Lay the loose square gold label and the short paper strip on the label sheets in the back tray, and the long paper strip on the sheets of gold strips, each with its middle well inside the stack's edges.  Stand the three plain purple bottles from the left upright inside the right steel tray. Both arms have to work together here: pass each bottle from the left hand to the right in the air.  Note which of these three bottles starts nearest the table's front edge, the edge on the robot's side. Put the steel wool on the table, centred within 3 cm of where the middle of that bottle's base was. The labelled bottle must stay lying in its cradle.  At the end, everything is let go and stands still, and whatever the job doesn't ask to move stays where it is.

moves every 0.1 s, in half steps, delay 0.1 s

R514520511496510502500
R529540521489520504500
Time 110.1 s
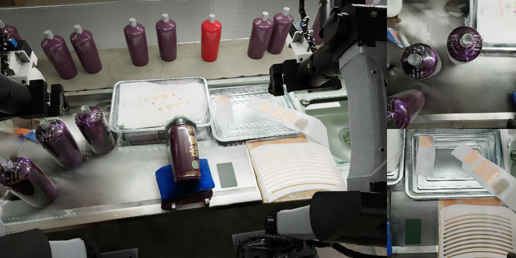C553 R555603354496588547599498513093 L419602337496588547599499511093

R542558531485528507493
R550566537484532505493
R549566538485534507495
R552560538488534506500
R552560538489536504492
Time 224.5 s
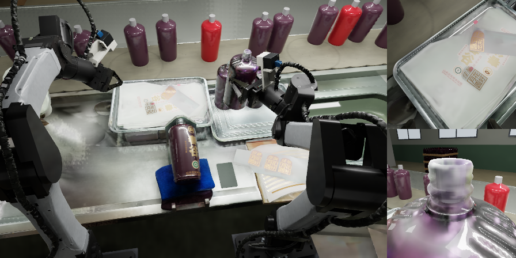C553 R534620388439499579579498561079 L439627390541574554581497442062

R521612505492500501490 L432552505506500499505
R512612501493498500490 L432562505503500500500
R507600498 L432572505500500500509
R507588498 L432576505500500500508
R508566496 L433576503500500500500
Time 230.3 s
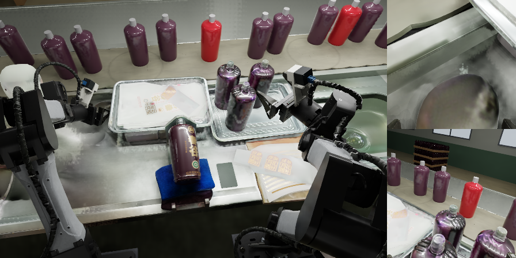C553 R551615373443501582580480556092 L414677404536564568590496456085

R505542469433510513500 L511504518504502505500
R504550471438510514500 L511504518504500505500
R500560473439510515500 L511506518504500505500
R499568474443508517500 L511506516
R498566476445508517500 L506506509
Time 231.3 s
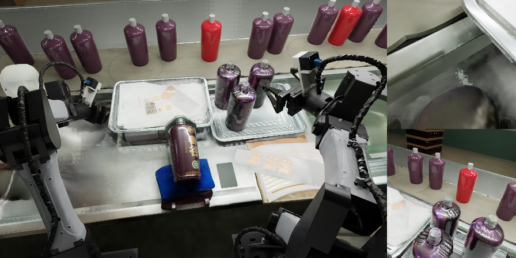C553 R554610372449516584583485553092 L416677406536562570589499455085

R492554477463502517500 L500504500
R491552478463502517500 L498504499
R491550481465502517500 L498504499
R491548481468500516500 L500504497
R490544483472500514500 L500504497
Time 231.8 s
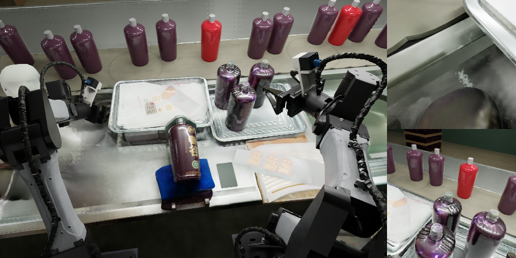C553 R554611371450519584584489553092 L416677406535563570590500456085

R492540484475500514500 L500504497
R492534487477500511500 L500504497
R494528488481500509500 L500504497
R494522491485500507500 L500504497
R495514494491500506500 L500504497
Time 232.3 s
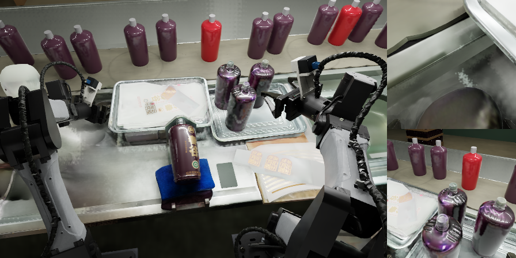C553 R554615370449524583585497553092 L416677406535563570590500456085

R498508496495500504500
R498504499
hold
L500504497
hold
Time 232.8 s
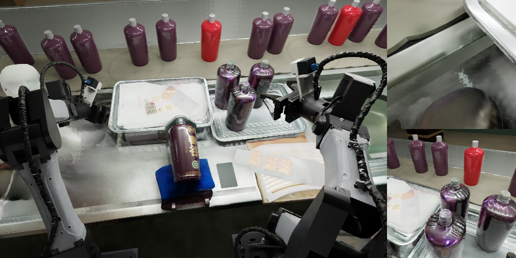C553 R553617369449526582585500553092 L416677406535563570590500456085

L500502497498500499460
L500502497498500499460
L502502497498502499460
L502502497498502499460
L502502497498502499460
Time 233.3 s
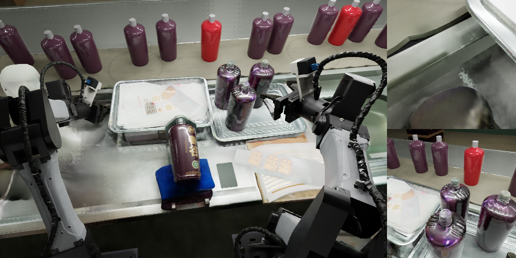C553 R553617369449526582585500553092 L415677407534563570590500456060

L502502497498502499460
L496490485
L491478471
L487464461
L485452449
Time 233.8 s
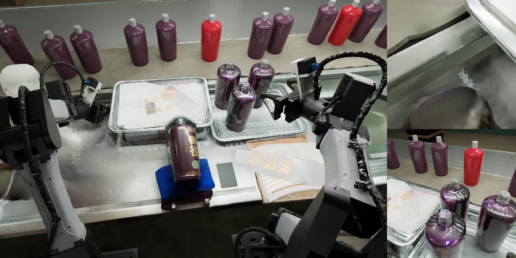C553 R553616369449526582585500553092 L415677406535563570590500455060

L478442442
L477432443
L479424447510502503490
L482420457515504503490
L485414469521506505490
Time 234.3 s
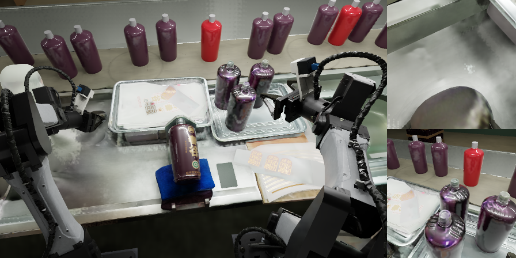C553 R553616369449526582585500553092 L412676392535568564590493458060

L490418490522508507490
L491420496524508508490
L492424497524506508490
L491426496522506507490
L488424499524506508490
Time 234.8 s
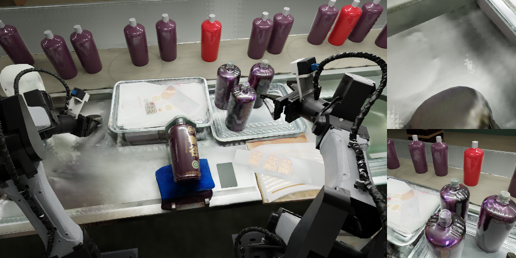C553 R553617369449526582585500553092 L411673386536569563590492458059

L489424502524506508490
L490424500524506508490
L491426498524506508490
L490428503524506508490
L491432508522506507490
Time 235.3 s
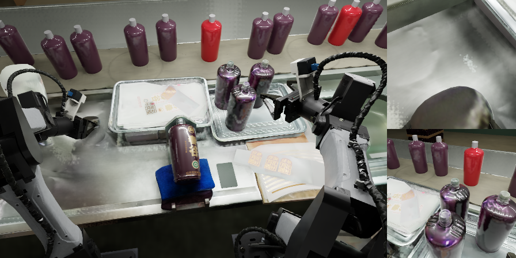C553 R553617369449526582585500553092 L410671383536569563590492457059

L495434514522506507490
L495434516524504508490
L494434518525504506490
L494434518525504506490
L492438521524504508490
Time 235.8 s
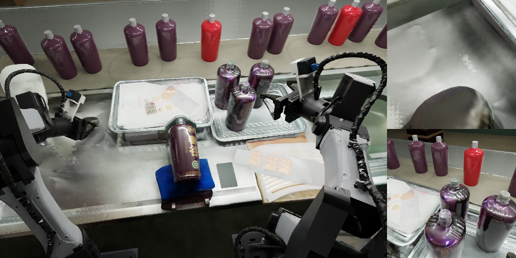C553 R553617369449526582585500553092 L410670382536568563590492457059

L493456517518504506490
L496478509509502504490
L498496503
hold
hold
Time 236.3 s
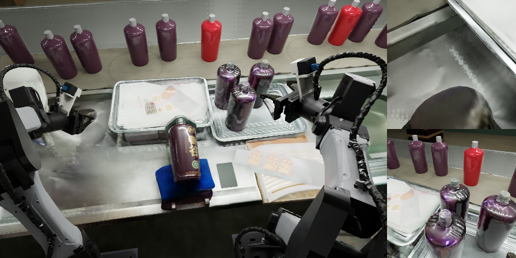C553 R553617369449526582585500553092 L409663384536563569589499455059

hold
hold
L493502472497494500490
L488502446497490500490
L483502423496486502490
L478498419498484503490
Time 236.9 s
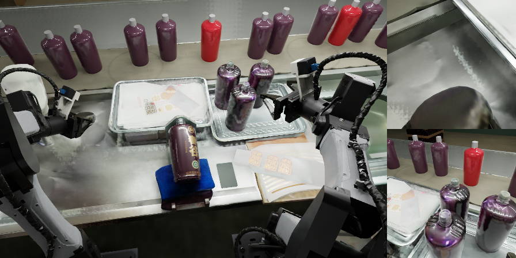C553 R553617369449526582585500553092 L408663379534564569590498457059

L477500423496486505490
L475504422496486505490
L475508422495486504490
L476512418493484502490
L478512419492484501490
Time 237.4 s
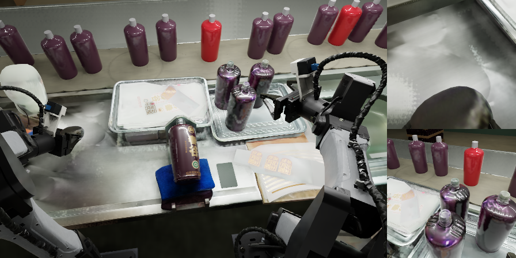C553 R553617369449526582585500553092 L403662363525564572595499467059

L480514416492486501490
L481516414490486500490
L482520413488486499490
L484520414488488496490
L487520413489488494490
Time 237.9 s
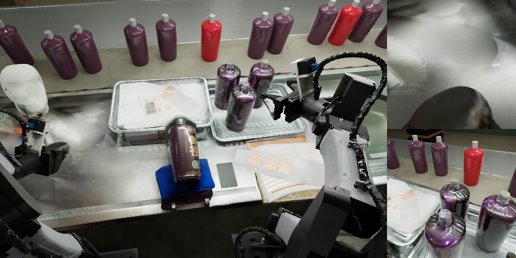C553 R553617369449526582585500553092 L396662347514566574598502479059

L490522413489488494490
L494520414490490493490
L498528419490490493490
L501534428492492491490
L511534451493496490460
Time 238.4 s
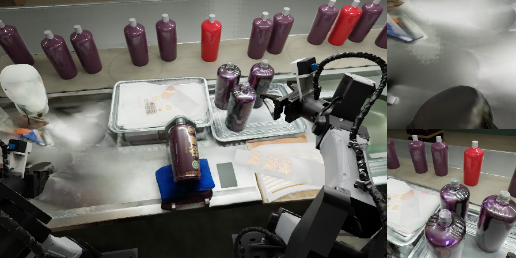C553 R553617369449526582585500553092 L389664331504569572600503491055

L515536466494502491460
L517538477497504490460
L518546479497504490490
L517550483497504490490
L513542489499504492490
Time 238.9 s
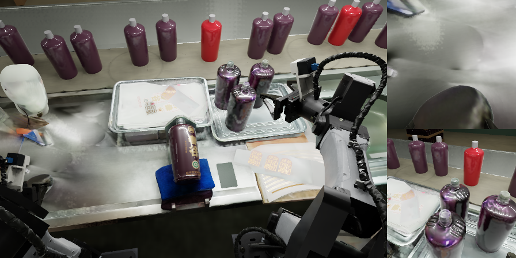C553 R553617369449526582585500553092 L388669324503571571600502493055

L511530496500502493490
L511526496500502493490
L512526497500502493490
L514530495499502492490
L515532493499502492490
